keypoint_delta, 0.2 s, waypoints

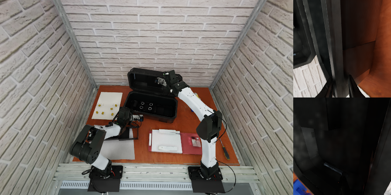R 188 612 659, 21 49 84, 10 -87 48, 0. L -111 799 512, 21 51 83, -14 86 -50, 24. Camera 895, 1 78 63, 100 -1 0

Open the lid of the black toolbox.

R498500492500498502500498501 L500500500501496502499504498
